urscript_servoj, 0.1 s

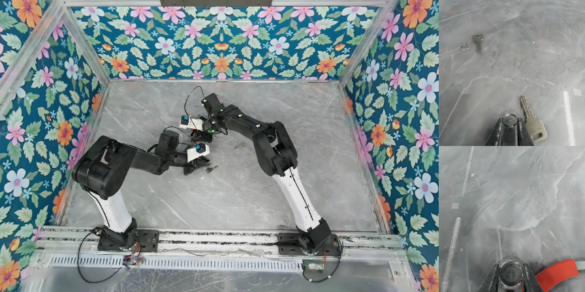R joints 36 144 116 -32 -35 -44, 408 115 18, -3 69 -72, 100 1 -3, 23. L joints -22 106 37 23 46 37, 291 51 22, 15 -85 -51, -98 -18 1, 14. Camera -117 -24 879, 49 3 -87, 2 -100 -2
servoj([0.6200, 2.5099, 2.0170, -0.5601, -0.6032, -0.7701]) # right
rq_move(191) # right
servoj([-0.3890, 1.8433, 0.6427, 0.4064, 0.8094, 0.6370]) # left
rq_move(217) # left

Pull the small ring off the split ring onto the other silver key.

servoj([0.6189, 2.5022, 2.0183, -0.5620, -0.6038, -0.7701]) # right
rq_move(202) # right
rq_move(224) # left
